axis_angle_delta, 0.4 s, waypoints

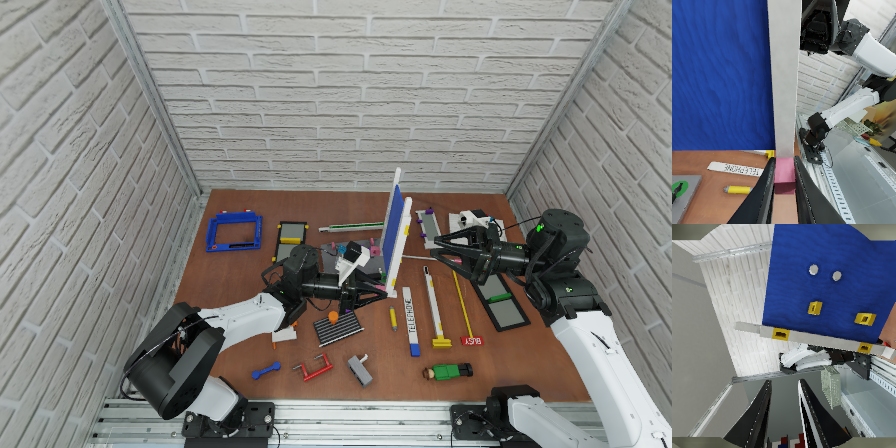R 226 -124 394, 20 98 -5, -17 -2 -98, 27. L 216 -31 237, -5 -100 -7, -94 2 35, 16. Camera -121 68 897, 62 0 -78, 1 -100 1

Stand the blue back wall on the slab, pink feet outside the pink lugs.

right position: 0.1 0.1 -0.2; rotation: -0.13 0.69 -0.71 0.3; gripper: 2.7
left position: -2.3 -1.0 3.2; rotation: -0.57 -0.70 -0.44 13.2; gripper: 0.0
